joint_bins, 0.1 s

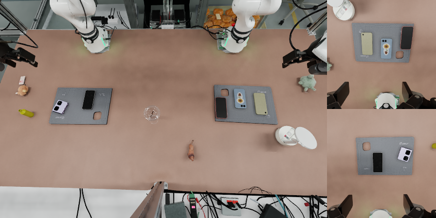R joints -1 -2 -2 -89 0 80 -3, 503 -541 492, -12 0 -99, 2 -100 0, 89. L joints -2 -4 1 -92 3 80 0, 492 540 488, -18 4 -98, -1 -100 -4, 89. Camera 885 49 1048, -34 -3 -94, -3 100 -3

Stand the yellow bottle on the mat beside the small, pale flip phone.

126 122 126 116 129 139 120 255 128 128 128 128 128 128 128 255
